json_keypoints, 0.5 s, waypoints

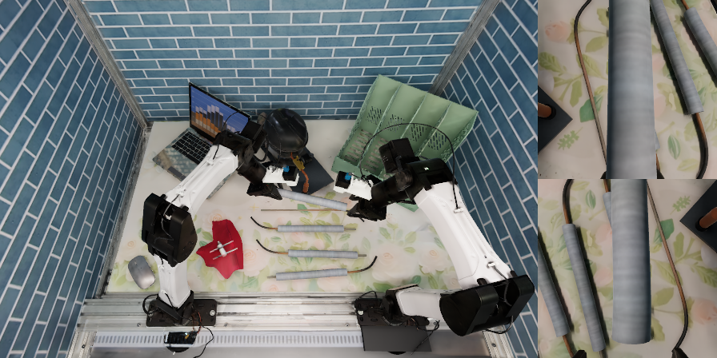R 243 -183 228, 12 47 -88, 96 -28 -2, 47. L 303 18 192, -20 -61 -77, -96 28 2, 18. Camera -90 36 935, 51 1 -86, 0 -100 -2
{"right": {"points": [229.0, -238.5, 333.0, 211.0, -173.2, 228.4, 275.3, -192.2, 227.0]}, "left": {"points": [326.7, 90.8, 283.9, 284.8, 23.2, 192.0, 321.5, 12.3, 191.2]}}

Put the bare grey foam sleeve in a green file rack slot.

{"right": {"points": [243.7, -190.1, 304.0, 248.6, -133.8, 197.6, 267.9, -139.5, 197.4]}, "left": {"points": [326.4, 91.0, 284.1, 293.0, 20.8, 192.2, 312.2, 15.1, 191.8]}}
